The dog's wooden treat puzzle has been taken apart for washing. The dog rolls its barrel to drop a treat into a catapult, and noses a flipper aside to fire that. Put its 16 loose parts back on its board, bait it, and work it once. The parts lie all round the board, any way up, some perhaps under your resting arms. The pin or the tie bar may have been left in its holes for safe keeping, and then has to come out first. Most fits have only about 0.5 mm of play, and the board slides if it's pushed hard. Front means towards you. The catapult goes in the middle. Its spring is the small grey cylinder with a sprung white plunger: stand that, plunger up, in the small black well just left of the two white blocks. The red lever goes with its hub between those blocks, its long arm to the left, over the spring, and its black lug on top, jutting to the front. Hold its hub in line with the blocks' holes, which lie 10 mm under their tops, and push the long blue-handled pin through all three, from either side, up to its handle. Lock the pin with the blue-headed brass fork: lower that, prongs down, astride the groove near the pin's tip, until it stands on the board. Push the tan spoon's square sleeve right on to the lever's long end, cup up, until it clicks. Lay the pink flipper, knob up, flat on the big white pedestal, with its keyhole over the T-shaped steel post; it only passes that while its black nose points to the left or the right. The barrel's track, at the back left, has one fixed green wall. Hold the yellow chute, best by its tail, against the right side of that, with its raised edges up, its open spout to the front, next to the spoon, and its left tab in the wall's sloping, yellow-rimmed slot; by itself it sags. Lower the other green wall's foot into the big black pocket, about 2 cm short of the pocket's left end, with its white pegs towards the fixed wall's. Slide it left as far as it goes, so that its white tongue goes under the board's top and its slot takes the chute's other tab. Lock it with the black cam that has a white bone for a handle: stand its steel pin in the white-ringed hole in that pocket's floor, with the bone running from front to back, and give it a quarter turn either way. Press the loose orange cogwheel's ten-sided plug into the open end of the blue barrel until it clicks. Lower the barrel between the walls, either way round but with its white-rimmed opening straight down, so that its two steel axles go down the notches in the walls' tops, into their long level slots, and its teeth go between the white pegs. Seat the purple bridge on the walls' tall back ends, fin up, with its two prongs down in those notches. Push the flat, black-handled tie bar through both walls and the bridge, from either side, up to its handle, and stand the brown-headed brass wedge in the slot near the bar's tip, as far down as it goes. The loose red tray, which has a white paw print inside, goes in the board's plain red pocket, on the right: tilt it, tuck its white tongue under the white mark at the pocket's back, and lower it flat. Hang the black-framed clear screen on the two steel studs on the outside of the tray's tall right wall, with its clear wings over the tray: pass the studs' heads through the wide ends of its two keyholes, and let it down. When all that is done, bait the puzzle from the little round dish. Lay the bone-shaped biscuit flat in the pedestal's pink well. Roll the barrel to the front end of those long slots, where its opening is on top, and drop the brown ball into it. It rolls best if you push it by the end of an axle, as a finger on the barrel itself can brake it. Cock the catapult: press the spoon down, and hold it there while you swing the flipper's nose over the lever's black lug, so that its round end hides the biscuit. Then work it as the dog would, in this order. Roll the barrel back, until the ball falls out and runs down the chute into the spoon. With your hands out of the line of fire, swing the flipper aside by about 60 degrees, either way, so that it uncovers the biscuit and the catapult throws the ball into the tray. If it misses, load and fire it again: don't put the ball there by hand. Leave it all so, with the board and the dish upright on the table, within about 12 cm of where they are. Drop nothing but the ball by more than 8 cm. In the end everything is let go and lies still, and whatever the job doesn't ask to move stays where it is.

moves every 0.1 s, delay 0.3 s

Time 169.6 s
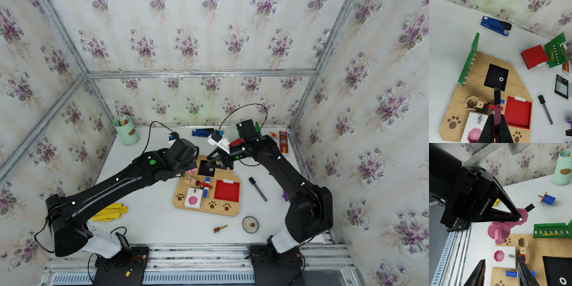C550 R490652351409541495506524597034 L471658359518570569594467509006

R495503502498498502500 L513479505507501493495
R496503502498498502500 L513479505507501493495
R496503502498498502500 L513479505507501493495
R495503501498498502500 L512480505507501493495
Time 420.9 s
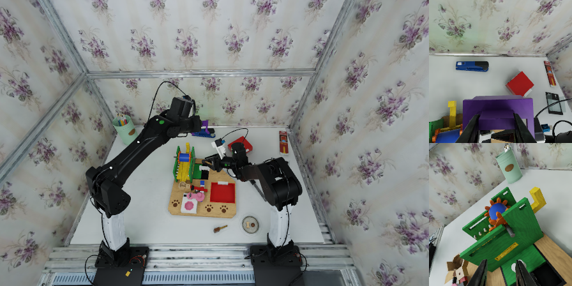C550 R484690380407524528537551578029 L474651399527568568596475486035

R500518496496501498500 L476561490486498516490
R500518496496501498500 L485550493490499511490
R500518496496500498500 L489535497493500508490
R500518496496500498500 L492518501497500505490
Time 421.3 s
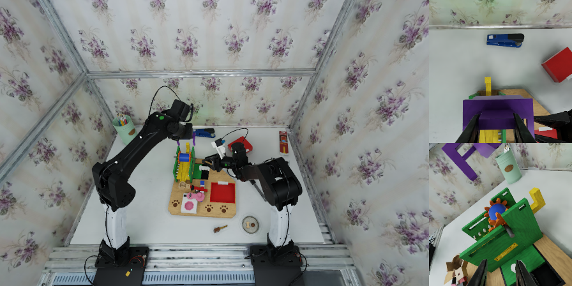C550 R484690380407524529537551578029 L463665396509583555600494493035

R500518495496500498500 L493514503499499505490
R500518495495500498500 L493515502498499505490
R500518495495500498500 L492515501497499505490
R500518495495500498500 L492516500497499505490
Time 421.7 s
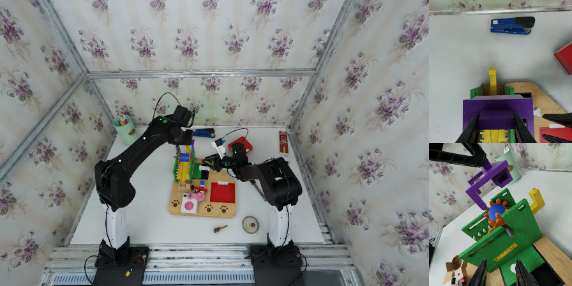C550 R484690380407524529537550578029 L462670395507585552600496493035

R500518496495500498500 L492516500497499505490
R500518495495500498500 L492516500497499505490
R500517496496500498500 L491516500497499505490
R500514496496500498500 L491516500497499505490
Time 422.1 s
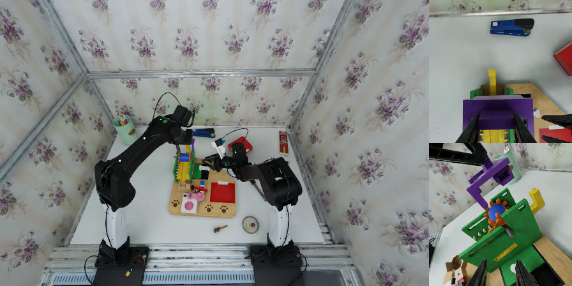C550 R484691380407524529537550578029 L462670395507585552600496493035

R500514496496500498500 L492515499497499505490
R500514496496500499500 L493513500497499504490
R500514496496501499500 L493513500497499504490
R500514496496500499500 L493513500497499504490
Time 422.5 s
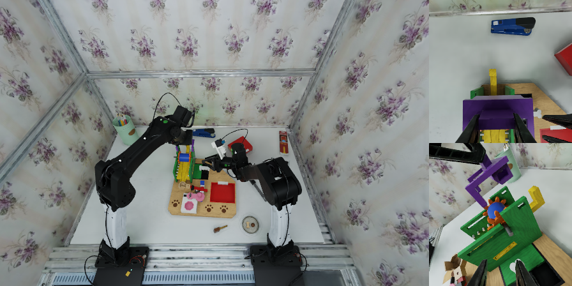C550 R484691380407524529537551578029 L462671395507585552600497493035

R500513496496500499500 L493513500497499504490
R500512497496500499500 L493513500497499504490
R500512497496501499500 L493513500497499504490
R500512497496501499500 L494512500497499504490
R500511497496501499500 L496512499497500504490
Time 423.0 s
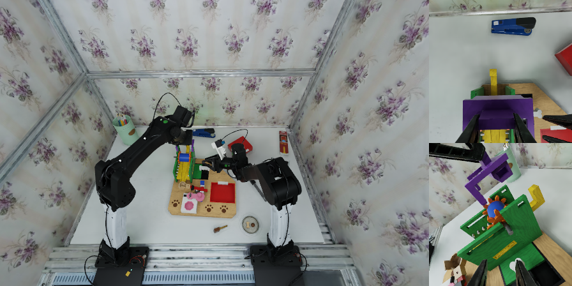C550 R484692380407524529537551578029 L462671395506585552600497493035

R500511497496500499500 L497511498497500503490
R500511497496500499500 L498508497497500502490
R500511497496500499500 L498507497
R500511497496500499500 L498507497
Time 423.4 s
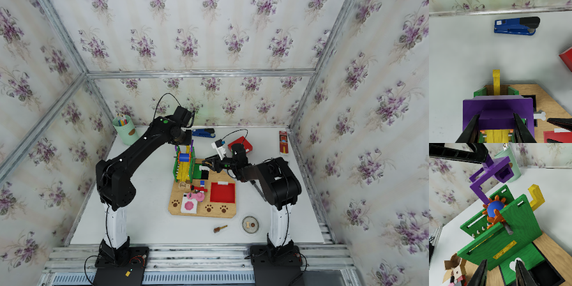C550 R484692380407524529538551578029 L460672396504585552600499494035

R500511497496500499500 L498507497
R500510497497500499500 L498507497
R500509497497500499500 L498507497
R500505498 L498507497
R499503499 L499507497
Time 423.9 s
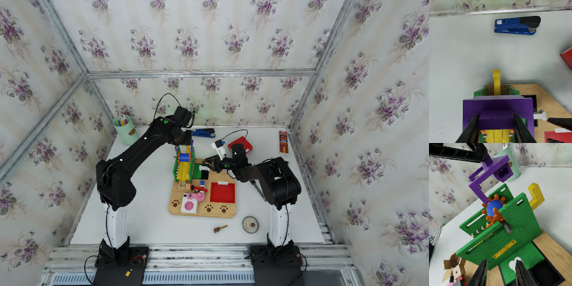C550 R484693380408525529538552577029 L460672396504585552600499494035

R499503499 L499506498
R500503499 L499503498
R500503499
R500503499
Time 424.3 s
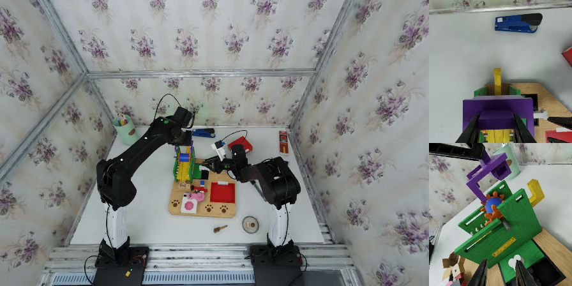C550 R484694379408526528538552577029 L460674396503586550600500494035

R500503499
R500503499 L500503500
R500503499 L499507501
R500503499 L500508501
R500502500 L501507503
L502501505503500498490
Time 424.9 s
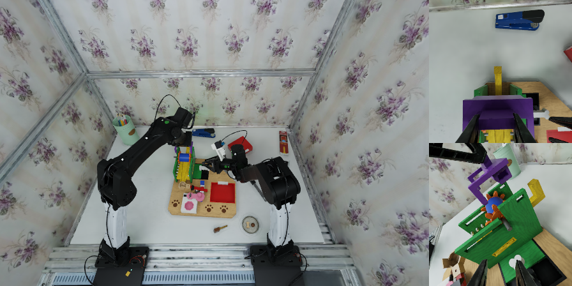C550 R484694379407526528538552577029 L460675395502587549600501494035

L503500507504500498490
L503500507504500498490
L503498506504500498490
L503496505504500498490
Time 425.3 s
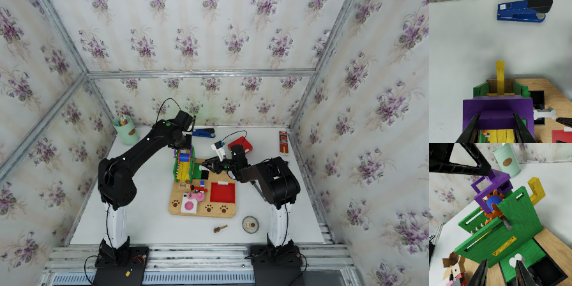C550 R484695379408526528538553576029 L459680394501588547600502494035

L503496503503500498490
L503496503502500498490
L503496503502500498490
L503496503502500498490
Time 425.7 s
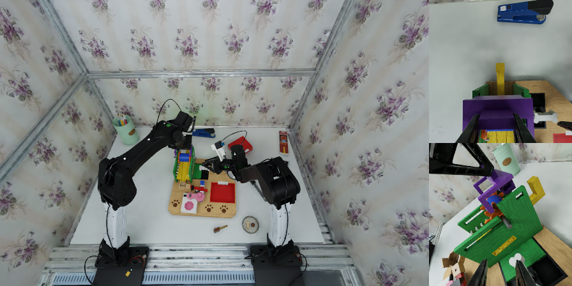C550 R484695379408526528538553576029 L459680395501588548600502494035

L503496503502500498490
L503496503502500498490
L503496503502500498490
L503496503502500498490
L503496503502500498490
L502496503
L501497502
L501498500
hold
L500499498
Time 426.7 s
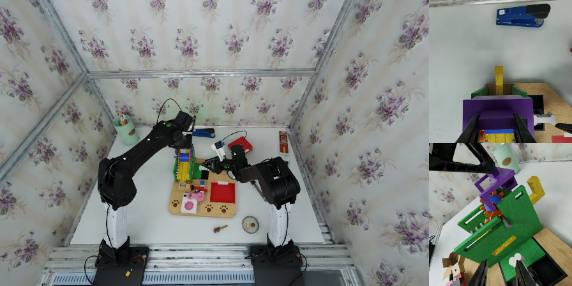C550 R484695379408526528538553576029 L460679396502587550600501494035

L500499498
L500499498
L500499498
L500499498
L500499498
L500499498
L500499498
L500499498
L500499498
L500498499
L500498499
L500502500
L500505501
L500507501
L501506502
L500505502
L500504503
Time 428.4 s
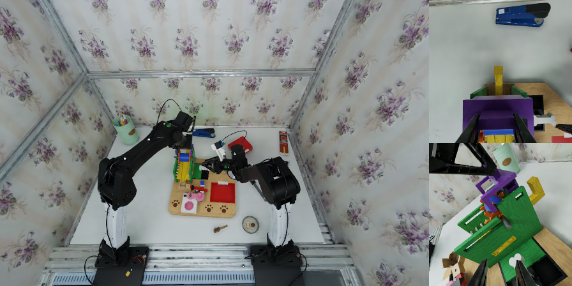C550 R484695379408526528538553576029 L460681396503587549600501494035

L501505503
L501505503
L501506503
L500507502
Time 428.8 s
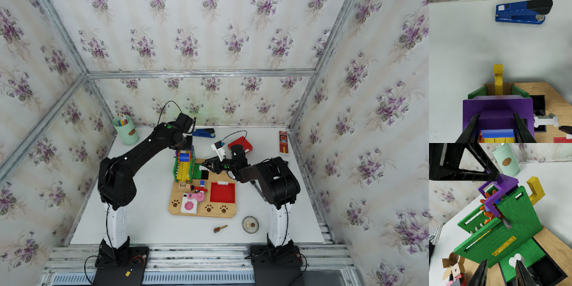C550 R484695379408526528538553576029 L460683396503587549600501494035

L500505501
L499503501
L500501500
hold
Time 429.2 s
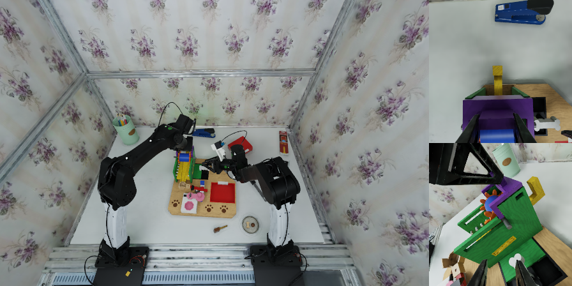C550 R484695379408526528538553576029 L460685396503587550600500494035

R510497497 L500500500500500500514
R521495494 L500500500500500500507
R542494492502504497509 L500492497500500500506
R560492491505507495509 L500483494
R577492489510513490505 L500467490500499498500
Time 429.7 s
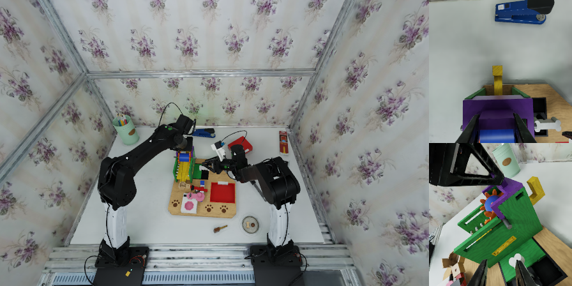C550 R485695379408527528538553575029 L460685396503587550600500494045

R585497487513516485500 L502450487501498495500
R588509478512518480500 L507452498504495481500
R588519475511519477500 L511462509506492470500
R584528466508519474500 L512477519506491462500
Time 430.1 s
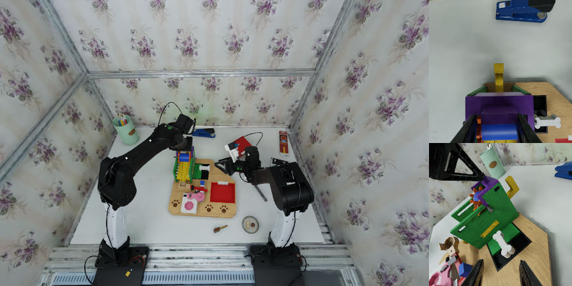C550 R507694377415532542553546571038 L460681396503587549600500495042

R581534460506519471500 L514488529507492458500
R571538455504517471500 L516487531508495453500
R563540453502515471500 L517477532511497449500
R540540470500510477500 L513463528514501447500
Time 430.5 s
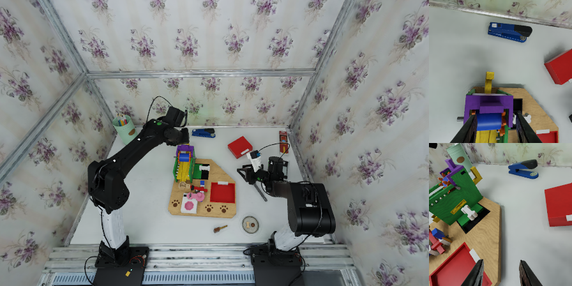C550 R535699368436544563577526559038 L460674399523581554596471504042

R521536487499506483500 L509451523517504446500
R508523498500502489500 L504446511519509449500
R504510501502501493500 L500443500519513452500
R504500501504500495500 L495444483520518457500
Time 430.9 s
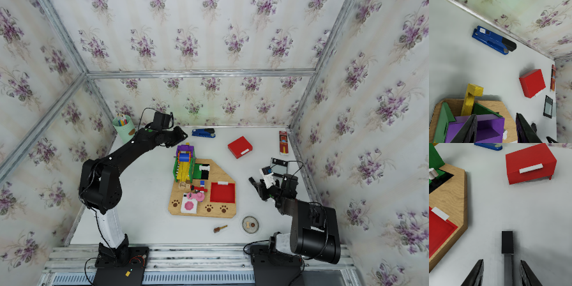C550 R551711358458557570588508546038 L459676406551562559572432510042

R502499499503500497500 L491444471520521461500
R501500498502499498500 L488448455520524468500
R500500497 L487452446521526474500
R500500497 L489458441520526481500
